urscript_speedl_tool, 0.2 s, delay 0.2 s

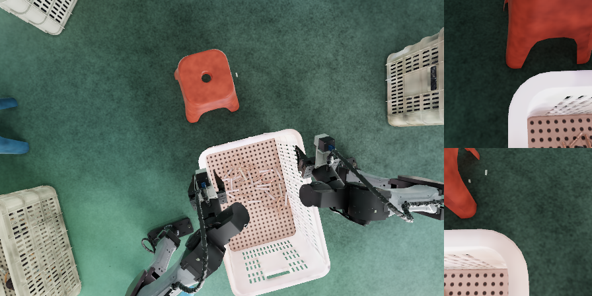R 302 664 -38, -18 70 69, 97 1 24, 60. L -18 661 -126, -18 69 70, 97 2 23, 62. Camera 985, 5 100 -6, 100 -5 0

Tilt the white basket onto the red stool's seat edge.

speedl(in_tool([-0.072, 0.002, 0.078, 0.01, -0.11, -0.04]), a=5) # right
rq_move(92) # right
speedl(in_tool([-0.070, -0.004, 0.088, 0.00, -0.13, -0.03]), a=5) # left
rq_move(91) # left
